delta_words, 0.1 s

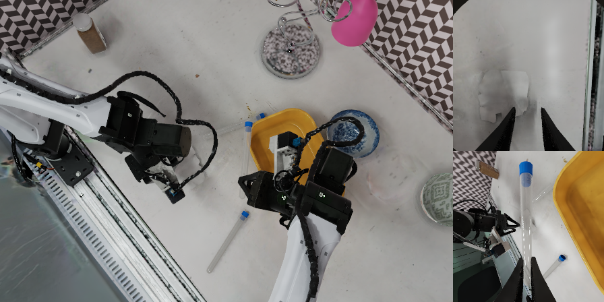R 40 754 128, -61 70 37, 74 67 -7, 12. L -143 867 168, 15 96 -23, -83 0 -56, 39. Camera 900, 0 97 25, 100 0 0

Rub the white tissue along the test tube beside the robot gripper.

R close 12 L right 1 down 13 near 1 tipleft 1 close 1
